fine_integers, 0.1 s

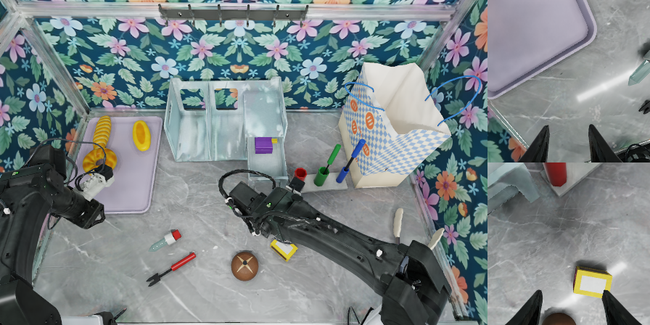R 267 -105 121, 36 -24 -90, -55 -83 0, 62. L 277 368 142, 15 -7 -99, -47 -88 -1, 39. Camera -5 -2 853, 53 -1 -85, 0 -100 1
26701,-10451,12103,28221,-8536,6390,6179,27674,36769,14154,30106,-7448,2489,3900

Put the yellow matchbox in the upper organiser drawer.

24457,-10946,9399,27241,-9680,6814,6265,27676,36756,14160,30104,-7441,2515,3996
